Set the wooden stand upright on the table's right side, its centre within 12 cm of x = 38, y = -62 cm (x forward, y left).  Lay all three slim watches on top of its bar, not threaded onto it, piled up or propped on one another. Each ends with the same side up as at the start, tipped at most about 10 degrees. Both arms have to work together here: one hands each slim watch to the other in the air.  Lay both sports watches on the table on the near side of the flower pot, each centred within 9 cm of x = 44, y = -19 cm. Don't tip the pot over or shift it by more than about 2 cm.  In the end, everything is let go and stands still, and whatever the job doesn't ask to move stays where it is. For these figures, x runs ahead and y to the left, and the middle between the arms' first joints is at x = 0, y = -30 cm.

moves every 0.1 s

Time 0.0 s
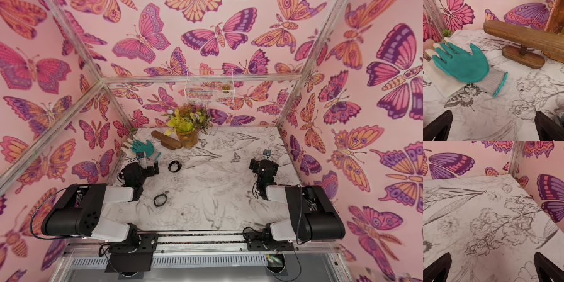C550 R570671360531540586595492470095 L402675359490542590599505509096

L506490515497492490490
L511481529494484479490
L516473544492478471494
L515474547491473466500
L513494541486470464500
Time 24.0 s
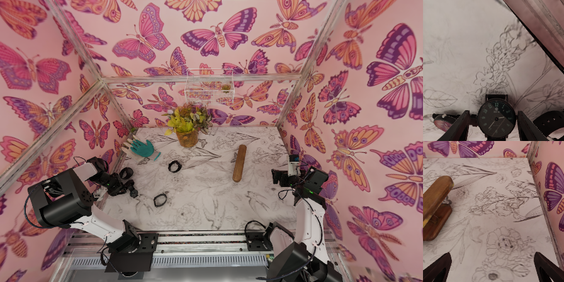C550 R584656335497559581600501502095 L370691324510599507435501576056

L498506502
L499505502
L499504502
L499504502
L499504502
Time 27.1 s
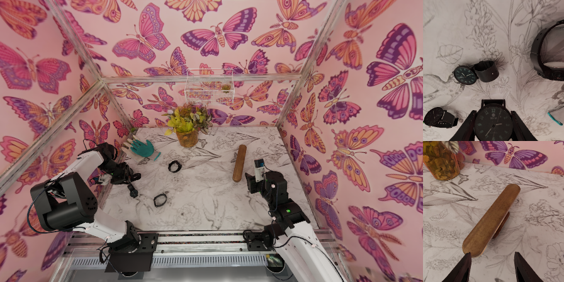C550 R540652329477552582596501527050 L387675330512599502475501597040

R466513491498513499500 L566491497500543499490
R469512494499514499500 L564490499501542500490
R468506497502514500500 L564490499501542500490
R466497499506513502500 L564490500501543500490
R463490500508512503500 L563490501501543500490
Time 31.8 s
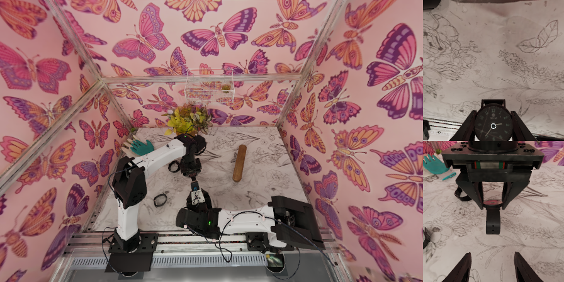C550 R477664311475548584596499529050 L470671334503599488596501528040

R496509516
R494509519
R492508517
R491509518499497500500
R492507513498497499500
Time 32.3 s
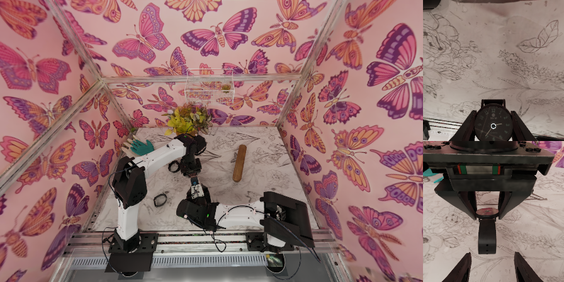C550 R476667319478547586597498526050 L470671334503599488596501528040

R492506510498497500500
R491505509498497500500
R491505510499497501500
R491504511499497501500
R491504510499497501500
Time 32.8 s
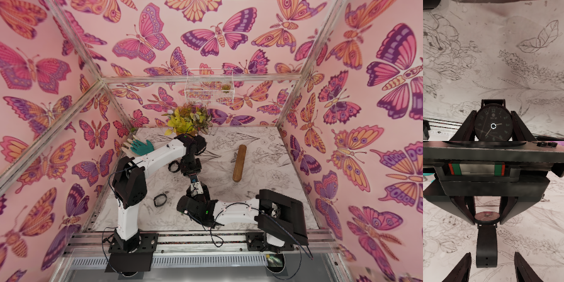C550 R475668322478547585596497526050 L470671334503599488596501528040

R492504510498497501500
R492504509498497501500
R492502506499497501500
R493501504499497501500
R493501502499497501500
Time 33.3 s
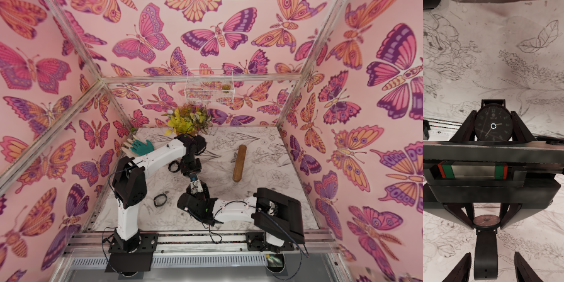C550 R475669324478547585596497527050 L470671334503599488596501528040

R494501502499497501500
R494501502
R495502502
R495502502
R495502502
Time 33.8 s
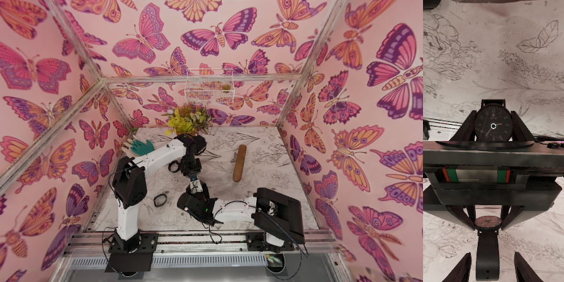C550 R474669324477547585596497527050 L470671334503599488596501528040

R496503502
R496502502
R496502502
R496503502
R496503502
R496503502
R496503502
R496503502
R497502501
R497502501
R498501500
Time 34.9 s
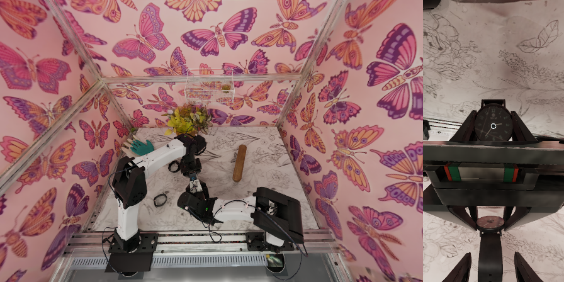C550 R473670325476548584596498529050 L470671334503599488596501528040

hold
hold
R499499501500500500466
R500499501500500500466
R500499501500500500482
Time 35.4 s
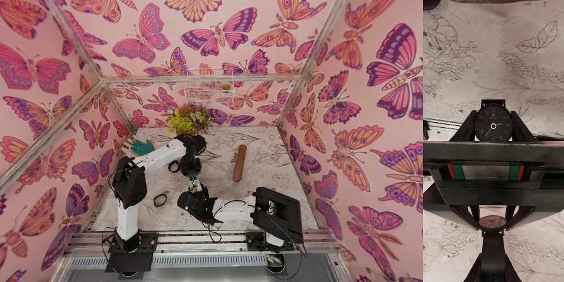C550 R473670325475548584596498529021 L470671334503599488596501528040

R500500500500501499495
R500500500500501499495
R500500500500500499495
R501500500500500499506
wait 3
R501500500500500499490 L500500499499501500527
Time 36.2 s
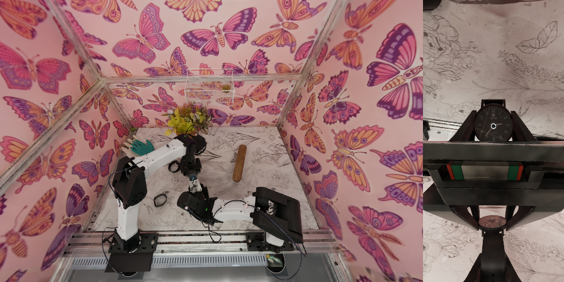C550 R473670325475548584596499529021 L470671334503599488596501528041

L500500499499501500527
L500500499499500500524
hold
hold
hold
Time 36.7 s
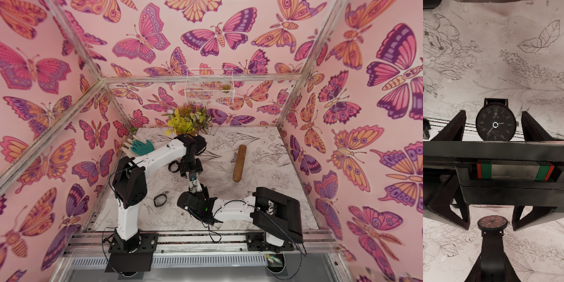C550 R473670325476549584596498529020 L470671334502599487596502528065

R502498492 L500495504
R504498484 L499489507
R507498476 L498484510
R509496472 L495483510
R527488483501506502490 L487490502499514500500
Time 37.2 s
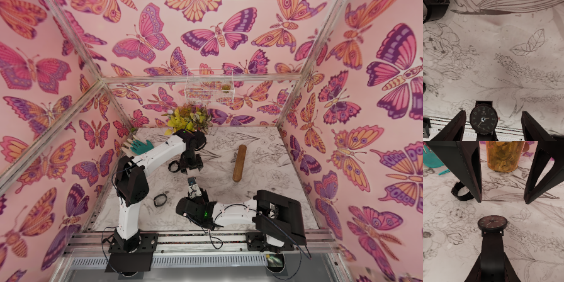C550 R473670318474550582595497532020 L470666338504599489596500528065

R544482498502510501490 L480497494499527500500
R555477507502513501490 L475501488499537499500
R559477512502515501490 L473499486500542498500
R559480514502515500490 L474492489503545496500
R560484514502514498490 L476490492505546494500
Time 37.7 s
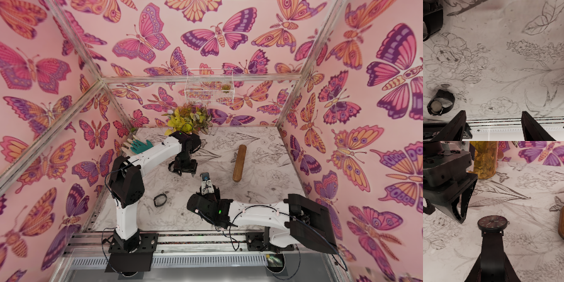C550 R490661321483549585598500520020 L462668333498599483599499486065

R559488518501514497490 L477492493505547494500
R557490521501514497490 L477495494504547494500
R553494526501513497490 L478497495504547494500
R549498527500511497490 L478498495504547494500
R544501530500509497490 L478498495504548494500
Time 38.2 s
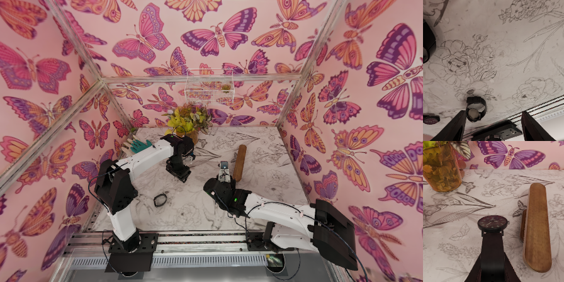C550 R511657333501549587600499499020 L453668328495599484577493437065

R537502532500508499490 L478498495504548493500
R532501534501507500490 L479499495503548493500
R529501535501506501490 L479500495502548493500
R528502536501506501490 L479502496502548494500
R526502537501505501490 L479503495502548494500
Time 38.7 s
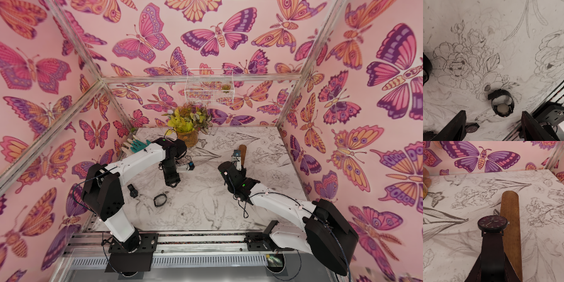C550 R527658347516550585599496483020 L444669325492599485532488406065

R525499538501505502490 L479503495501548494500
R523495541503505503490 L479504495501548494500
R519492542504504503490 L479505495501548494500
R517493541505504503490 L479506494500548494500
R512497538505502503490 L479505494500548494500
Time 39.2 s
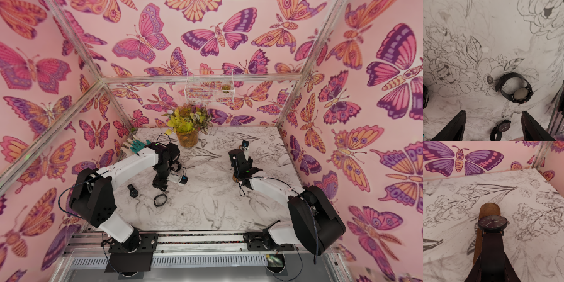C550 R540661362526552582596495472020 L435672321490598485478483404065

R508500536505500503490 L479506495500548494500
R504502533505499503490 L479506494500548494500
R501503533505498503490 L479507494500548494500
R497498524505497503490 L486504496501535495500
R495493516506497503490 L493501499502523496500
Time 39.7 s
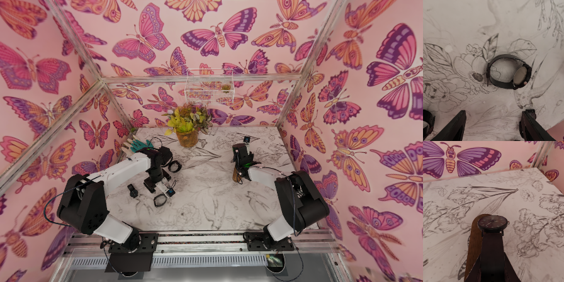C550 R544666372527553581596495471020 L428675319488598487434482427065

R494489509506498503490 L499499501502513497500
R495489507506498503490 L499500500502507498500
R496491506505499502490 L499499499502504499500
R496491506504499502490 L499499499502502499500
R496492505504499502490 L499500498
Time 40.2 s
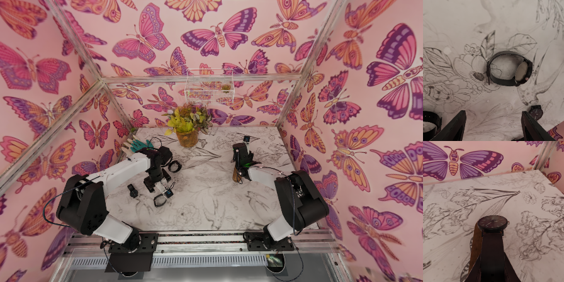C550 R543665373526551582596496472020 L428675319488599489429483432065

R496492505504499502490 L499499498
R496493505504499502490 L499499498
R496493505504499502490 L499499498
R496493505504499502490 L500499498
R497493505504499502490 L500499498
R497493505504499502490 L499500498
R497494504503499502490 L500500498
R498495503503500502490 L499500497
R498495503 L500499498
R498495503 L500499498
R498495503 L500500498
R498495503 L500500498
R498495503 L500499498
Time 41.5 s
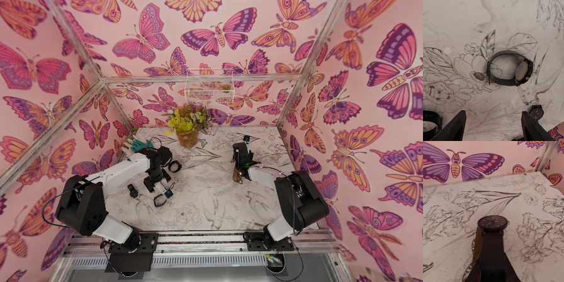C550 R543664373525550583596497473020 L428675319488599489429484432065

R498495502 L500499498
R498496502 L500499498
R499497501 L500499498
R499498501 L500499498
L500500498
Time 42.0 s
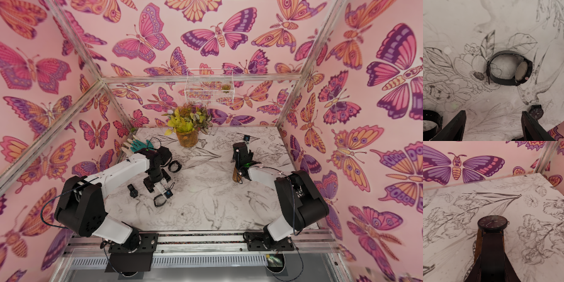C550 R542663374525549583596498473020 L428675319488599490428485432065

hold
hold
hold
hold
R499504503 L505510495500494499469
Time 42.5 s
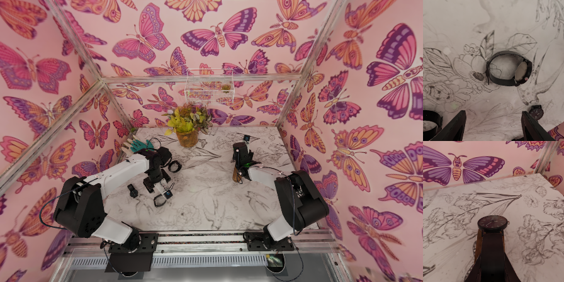C550 R542663374525549584596498472020 L427675319489599490428485432059

R499508506 L509519490500488499469
R499512507 L513526487500483499482
R499513507 L516526490501481499500
R500508505 L514519496501484498500
R501506504 L511519500501487498500
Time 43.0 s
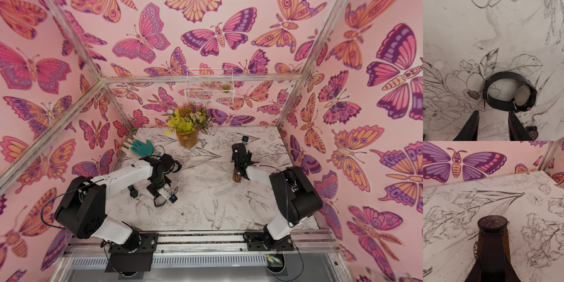C550 R542667376525549583596498473020 L430683314490599489439485422035

R501505503 L509520501500491499500
R501507503 L507522499499493499500
R501507501 L506517499499495499500
R502507500 L506514500500496499500
R502506499 L505512500499497499500
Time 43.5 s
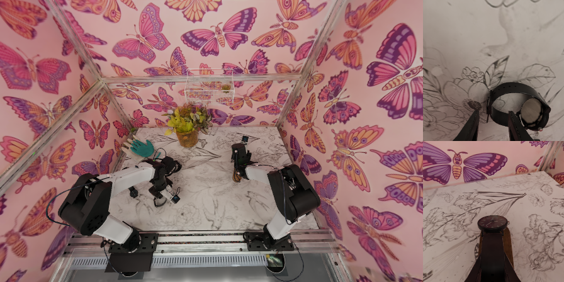C550 R541668377524548584596499472020 L431688314491599489443486419035

R502508499 L505514499499497499500
R502510498 L504514499498497499500
R502511498 L504514499498497499500
R503510497 L504513499
R503509497 L503511498
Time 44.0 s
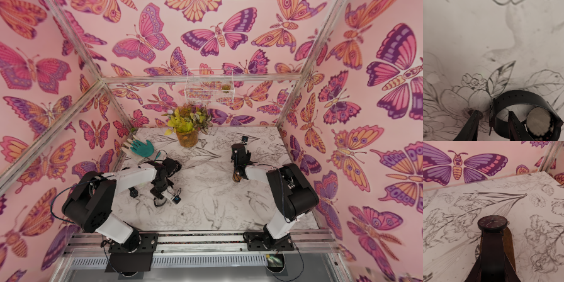C550 R541668378524547585596500472020 L431691314491599490443486419035

R503509496 L503508498
R503509496 L503506498
R503510496497500499490 L503505498
R503510495497500499490 L503505498498498500500
R503510495497500499490 L502505497498498500500
R503510495497500499490 L502505497498498500500
R503510495497500499490 L502505497497498500500
R503510495497500499490 L502504497497498500500
R503509495497500499490 L502504497498498500500
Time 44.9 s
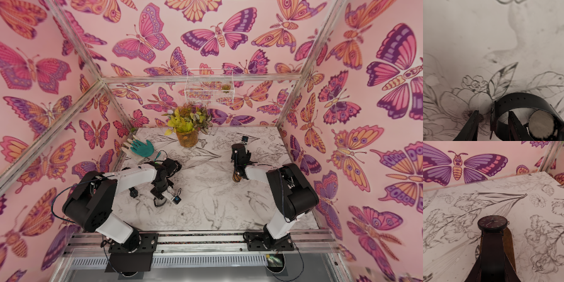C550 R541669378524548585596500472020 L431692315491599490443487419035

R503509496 L502504497498498500500
R502506497 L502504497498498500500
R501505497 L502504497498498500500
R501504497 L503504498498498500500
R501504497 L503504498498498500500
R501504497 L502504498
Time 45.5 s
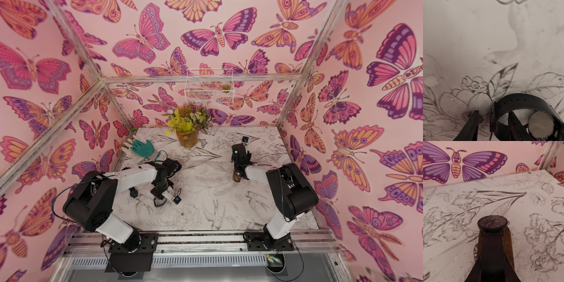C550 R542670377524548584596500472020 L431692314491599490444486419035

R501504497 L502503498
R501504497 L502503498
R501503498 L502503498
R500503498 L502503498
R500502498 L502503498
R500502498 L502502498
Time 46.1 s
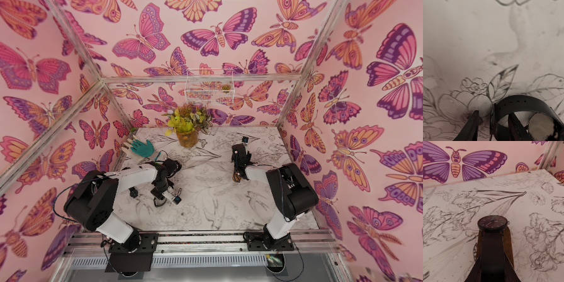C550 R542670377524548584596500472020 L431693314491599489444486418035

R500502498 L502501499
R500503498
R501502498
R501502498
R500502498499500499540 L501500500500500500465
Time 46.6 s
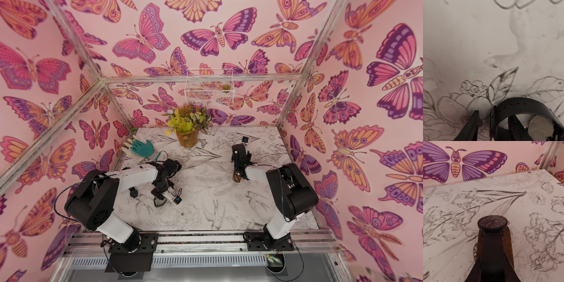C550 R542670377524548584596500472027 L432693314491599488445485418025

R500502498499500499540 L501500500500500500465
R500502499499500499540 L500500500500500500486
R500502499499500499524 L500500500499500500494
R500502499499500499517 L500500500499500500494
R500502499499500499505 L500500500500500500494
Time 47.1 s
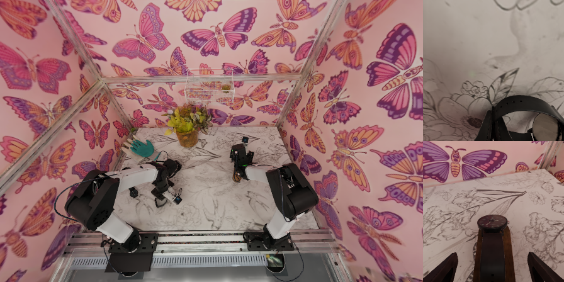C550 R542670377524549584596499472081 L432693314491599488445486418007

hold
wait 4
R496492486 L500487500
R492483472 L500475500
R487474458501499500500 L500463501
R482465452503498501500 L500455502
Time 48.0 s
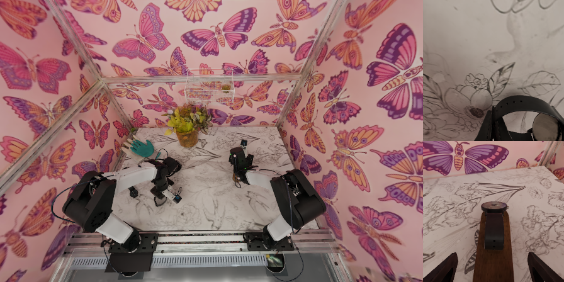C550 R539668368523550583597497475081 L432688315492599489445486418007

R477470447504495501500 L504453503500495500494
R475480443503493501500 L507455503498490501494
R472488439502492500500 L514465509497482501494
R472489440502492500500 L519475512497475501494
R471488442503492501500 L522487514496470501494
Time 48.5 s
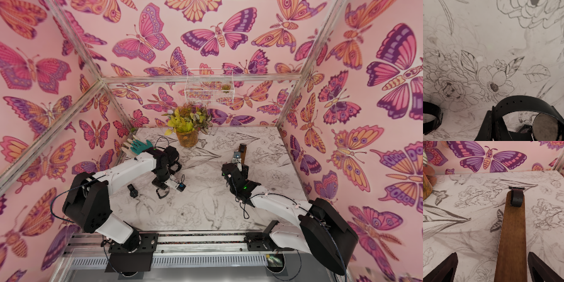C550 R526661347509548587600498490081 L437675321494599490456489411007

R473490444503493501500 L524492515496468501494
R471494449503493500500 L526492518498466501494
R469497454503494500500 L527491521499466501494
R466500462503495500500 L528491521499465501494
R463500469504495500500 L529491521499465500494
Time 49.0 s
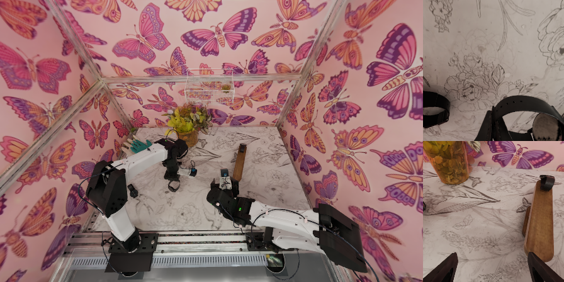C550 R507661324492546588599496511081 L449674330499599487496487401007

R458499478504495502500 L531492518499468500494
R453496483505495504500 L533492516499471500494
R450495488505495506500 L534493510499478500494
R446494489506494507500 L533494506499484501494
R444494490506493508500 L531495501498490501494
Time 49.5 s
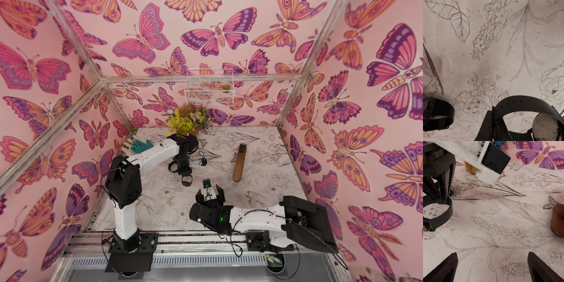C550 R489667316482546587597493523081 L463673336502599487523487404007

R442494490505493508500 L530496500499494501494
R458490494505495507500 L519496499499496500494
R475485498504498507500 L508496500499497500494
R489484501504500506500 L501495501
R493485501503501505500 L500495502
